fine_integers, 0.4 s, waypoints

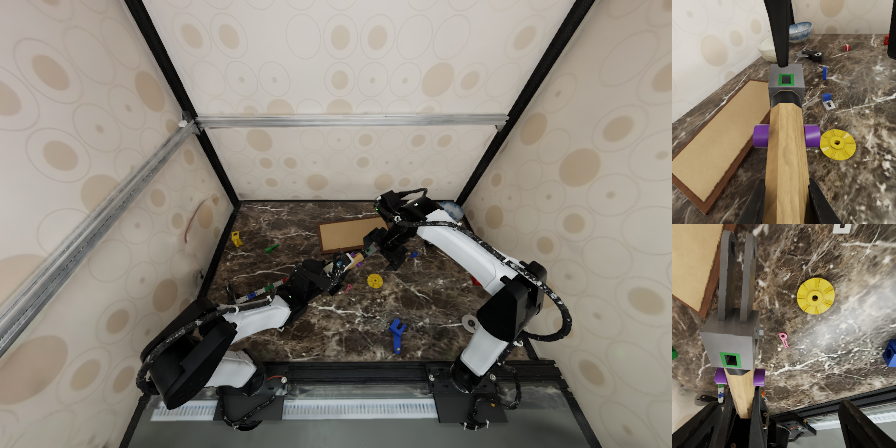R 305 -70 191, 5 28 -96, -70 -68 -24, 82. L 297 31 138, 63 -68 -37, -77 -59 -24, 28. Camera -55 64 799, 63 -1 -77, -1 -100 0
30452,-6978,19105,-26380,10868,880,8188,29695,3103,13819,20249,-12190,15443,2775

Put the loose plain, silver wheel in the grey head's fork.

24461,-22633,16525,-29265,5346,2407,8224,29703,3110,13819,20241,-12219,15454,0
